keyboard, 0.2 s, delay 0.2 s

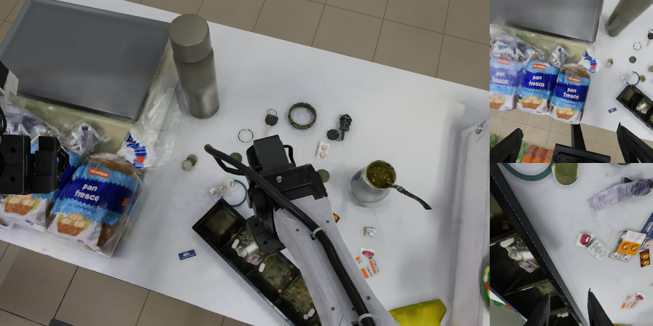R 64 710 143, 6 100 0, 89 -5 45, 35. L -282 473 193, 4 90 43, 100 -2 -5, 92. Camera 782, 0 93 37, 100 0 0

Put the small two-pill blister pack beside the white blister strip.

R> a14 f1 s3 k1 q4 x1
